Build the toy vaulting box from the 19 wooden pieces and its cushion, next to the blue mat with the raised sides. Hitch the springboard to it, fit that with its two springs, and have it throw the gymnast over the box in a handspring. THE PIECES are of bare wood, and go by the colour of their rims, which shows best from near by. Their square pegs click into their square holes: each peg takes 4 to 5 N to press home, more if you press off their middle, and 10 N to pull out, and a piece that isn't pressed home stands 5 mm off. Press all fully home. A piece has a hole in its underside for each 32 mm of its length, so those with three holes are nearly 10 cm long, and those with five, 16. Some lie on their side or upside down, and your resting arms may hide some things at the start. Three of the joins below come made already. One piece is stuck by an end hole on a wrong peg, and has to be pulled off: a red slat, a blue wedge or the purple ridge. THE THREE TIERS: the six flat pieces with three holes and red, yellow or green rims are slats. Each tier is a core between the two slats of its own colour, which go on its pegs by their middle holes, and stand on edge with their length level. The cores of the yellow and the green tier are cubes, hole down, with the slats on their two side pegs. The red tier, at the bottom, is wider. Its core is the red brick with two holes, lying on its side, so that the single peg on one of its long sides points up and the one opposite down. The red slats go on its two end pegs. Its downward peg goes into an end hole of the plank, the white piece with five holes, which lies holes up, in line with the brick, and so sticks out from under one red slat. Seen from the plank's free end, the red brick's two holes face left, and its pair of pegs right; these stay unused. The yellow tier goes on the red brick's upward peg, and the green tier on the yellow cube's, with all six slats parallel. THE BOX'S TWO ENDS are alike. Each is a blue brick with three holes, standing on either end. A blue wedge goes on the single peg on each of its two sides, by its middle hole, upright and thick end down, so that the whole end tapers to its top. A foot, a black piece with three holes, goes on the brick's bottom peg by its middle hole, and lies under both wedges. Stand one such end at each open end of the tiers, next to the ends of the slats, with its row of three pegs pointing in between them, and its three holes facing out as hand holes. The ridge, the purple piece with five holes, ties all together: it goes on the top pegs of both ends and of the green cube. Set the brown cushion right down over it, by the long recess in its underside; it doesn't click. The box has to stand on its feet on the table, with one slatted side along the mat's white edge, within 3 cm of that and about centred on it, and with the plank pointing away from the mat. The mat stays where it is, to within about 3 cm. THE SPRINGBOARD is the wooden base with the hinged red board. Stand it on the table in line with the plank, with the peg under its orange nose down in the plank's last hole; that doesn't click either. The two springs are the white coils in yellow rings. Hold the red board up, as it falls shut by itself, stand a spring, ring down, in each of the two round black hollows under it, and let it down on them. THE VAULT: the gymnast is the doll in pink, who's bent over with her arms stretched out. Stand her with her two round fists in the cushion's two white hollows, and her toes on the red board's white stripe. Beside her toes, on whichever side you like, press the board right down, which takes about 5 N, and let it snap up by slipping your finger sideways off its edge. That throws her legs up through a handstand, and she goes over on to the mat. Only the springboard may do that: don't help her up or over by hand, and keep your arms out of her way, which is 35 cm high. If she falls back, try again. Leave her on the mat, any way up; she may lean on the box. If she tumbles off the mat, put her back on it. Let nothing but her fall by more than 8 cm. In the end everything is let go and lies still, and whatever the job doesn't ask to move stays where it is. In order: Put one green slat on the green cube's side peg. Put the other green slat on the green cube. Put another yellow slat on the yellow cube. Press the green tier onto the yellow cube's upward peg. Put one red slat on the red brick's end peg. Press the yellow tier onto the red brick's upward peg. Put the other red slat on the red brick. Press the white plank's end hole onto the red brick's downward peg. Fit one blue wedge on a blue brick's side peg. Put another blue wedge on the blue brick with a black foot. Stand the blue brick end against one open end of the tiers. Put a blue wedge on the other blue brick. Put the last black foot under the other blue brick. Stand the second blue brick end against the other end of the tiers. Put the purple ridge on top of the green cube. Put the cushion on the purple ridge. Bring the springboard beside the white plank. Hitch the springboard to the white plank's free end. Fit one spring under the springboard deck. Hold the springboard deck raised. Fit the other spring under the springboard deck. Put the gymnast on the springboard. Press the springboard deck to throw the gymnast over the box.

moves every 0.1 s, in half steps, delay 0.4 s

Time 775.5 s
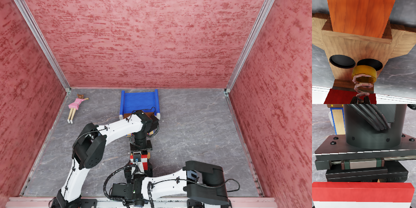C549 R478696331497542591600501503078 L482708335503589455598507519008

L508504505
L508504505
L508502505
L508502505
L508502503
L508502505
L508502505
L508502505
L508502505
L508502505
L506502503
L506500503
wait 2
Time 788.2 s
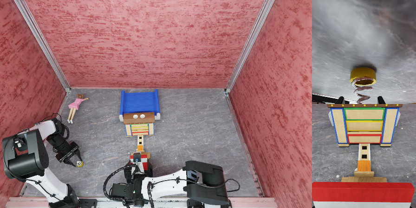C549 R478696331497542591600501503078 L401712335536588470564500577035

L498494502
L498494502
L498494502
L498494502
L498494502
L498494502
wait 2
L500500498500500500495
L500500498500500500495
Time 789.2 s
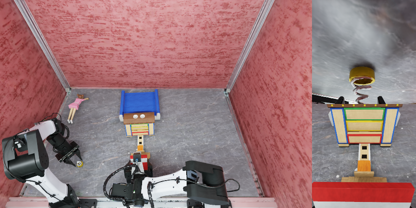C549 R478696331497542591600501503078 L401712335536589471564499577035

L500500498500500500494
L500500498500500500494
L500500498500500500494
L500500498500500500494
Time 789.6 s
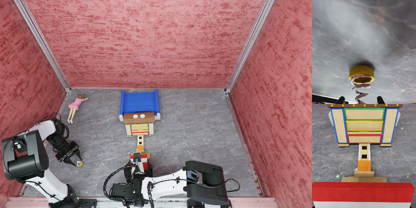C549 R478696331497542591600501503078 L401712335536589472564499577031

L500500500500500500494
L500500500500500500494
L500500500500500500494
L500500500500500500494
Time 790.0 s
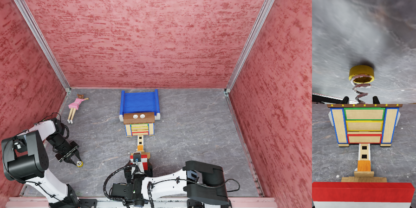C549 R478696331497542591600501503078 L401712335536589472564499577023

L500500500500500500494
L500500500500500500494
L500500500500500500495
L500500500500500500495
